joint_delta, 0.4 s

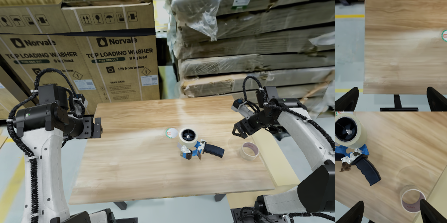R joints -3 82 76 -65 -14 -30, 312 -276 195, 32 23 -92, 49 -87 -5, 77. L joints 12 76 98 -84 6 11, 273 340 311, 47 -1 -88, -1 -100 1, 94. Camera -93 71 813, 65 -4 -76, -8 -100 -1

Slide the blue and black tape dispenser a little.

R570542325713370276500
